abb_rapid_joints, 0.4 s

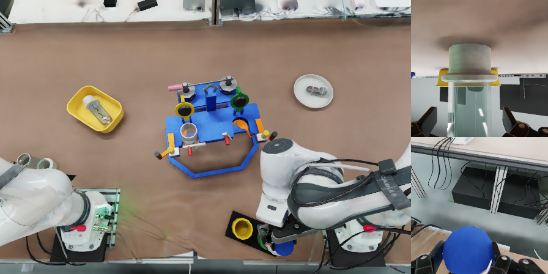R joints 132 -22 -51 -154 28 120 -127, -104 -185 202, -68 -17 -71, -25 97 0, 62. L joints -141 -47 -128 -146 -70 68 9, 184 734 85, 84 -49 -21, 51 86 0, 84. Camera -14 30 934, 33 2 -94, 0 -100 -2
T_ROB_R: MoveAbsJ [132.2,-22.0,-51.3,-153.6,28.1,119.6,-127.2], vmax, fine, tool0;
T_ROB_R: g_MoveTo 62.4;
T_ROB_L: MoveAbsJ [-141.3,-47.1,-127.9,-145.7,-69.9,67.9,9.1], vmax, fine, tool0;
T_ROB_L: g_MoveTo 84.1;

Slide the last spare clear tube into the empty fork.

T_ROB_R: MoveAbsJ [133.1,-21.5,-51.4,-153.5,29.1,120.1,-127.4], vmax, fine, tool0;
T_ROB_R: g_MoveTo 22.6;
T_ROB_L: MoveAbsJ [-141.1,-46.9,-127.9,-145.7,-69.9,68.0,8.8], vmax, fine, tool0;
T_ROB_L: g_MoveTo 25.9;
